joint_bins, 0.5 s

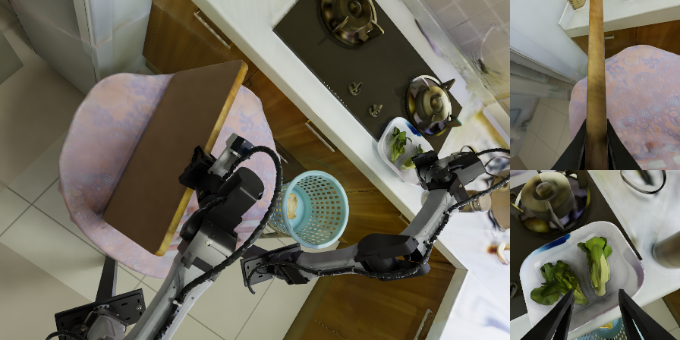R joints -62 115 110 -47 5 10, 233 -726 211, 20 -58 -79, -96 -28 -4, 57. L joints -45 98 100 -51 -24 7, 366 -18 281, 71 -13 -70, -52 -76 -39, 20. Camera 324 150 969, -2 -38 -92, -17 -91 38

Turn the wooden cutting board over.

128 128 128 128 128 128 154 96 159 134 126 81 120 0
